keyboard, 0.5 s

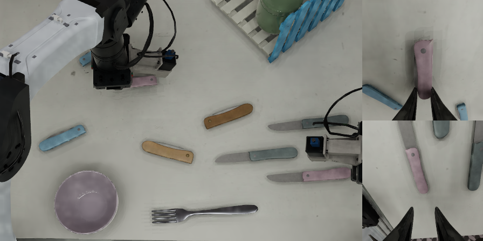R 305 794 184, 1 100 2, 13 -2 99, 35. L -133 827 364, -1 100 -2, 7 -2 -100, 23. Camera 853, -1 95 32, 100 1 0

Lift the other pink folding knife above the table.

L> d30 r16 s25 q17 x23
